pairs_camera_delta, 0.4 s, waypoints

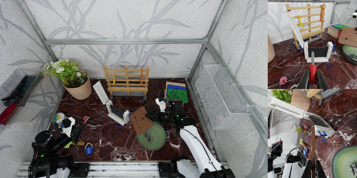R 82 157 762, -80 2 59, 55 39 74, 6. L -279 194 708, 57 -49 66, 82 44 -38, 12. Camera 898, -1 -63 -78

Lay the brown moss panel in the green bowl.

R: position x=+69 y=+88 z=+35 rotation rx=-13.2 ry=-9.5 rz=+19.7 grip=-6 | L: grip=-12
